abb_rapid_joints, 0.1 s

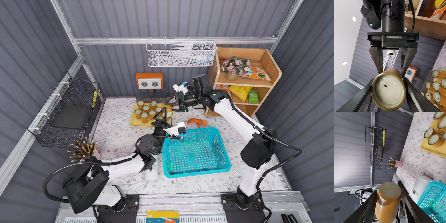R joints 28 110 108 -35 -57 48, 361 55 330, -1 95 -32, 20 -31 -93, 50. L joints -48 80 34 65 -27 85, 324 61 326, 90 -31 30, 19 -32 -93, 55. Camera -123 60 873, 63 0 -77, -2 -100 -1
T_ROB_R: MoveAbsJ [28.3,109.6,108.3,-35.1,-56.8,47.6], vmax, fine, tool0;
T_ROB_R: g_MoveTo 50.3;
T_ROB_L: MoveAbsJ [-47.9,80.1,34.0,64.9,-27.4,84.9], vmax, fine, tool0;
T_ROB_L: g_MoveTo 54.9;

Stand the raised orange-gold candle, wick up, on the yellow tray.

T_ROB_R: g_MoveTo 17.5;
T_ROB_L: MoveAbsJ [-47.9,80.0,34.0,65.4,-27.3,85.0], vmax, fine, tool0;
T_ROB_L: g_MoveTo 13.8;
